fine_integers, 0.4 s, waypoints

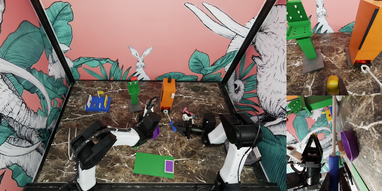R 315 -126 84, 24 96 -13, -28 -6 -96, 15. L 383 20 135, 93 -8 -35, -9 -100 0, 18. Camera -129 65 887, 64 -1 -77, 0 -100 2
31470,-12627,8353,-16447,4211,146,1506,38314,2007,13452,25399,-1147,17593,1795

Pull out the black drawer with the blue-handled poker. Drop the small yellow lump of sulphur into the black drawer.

28471,-12221,8953,-16427,3867,-13,0,38314,2006,13451,25345,-1089,17618,658
